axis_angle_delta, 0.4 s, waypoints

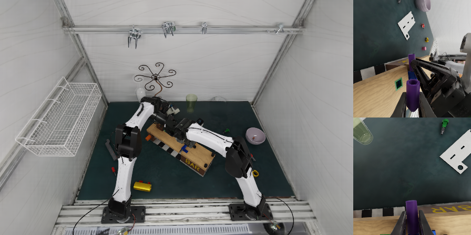R 353 -40 132, 49 -36 -79, -69 -72 -10, 17. L 386 43 170, -27 -82 -50, -43 -36 83, 16. Camera -135 66 887, 64 -2 -76, -2 -100 1

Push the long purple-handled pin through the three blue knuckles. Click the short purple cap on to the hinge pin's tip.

right position: -0.7 0.7 -0.4; rotation: -0.90 0.15 -0.41 0.8; gripper: 1.3
left position: 0.0 0.0 0.0; rotation: -0.97 0.17 0.16 0.1; gripper: 0.0
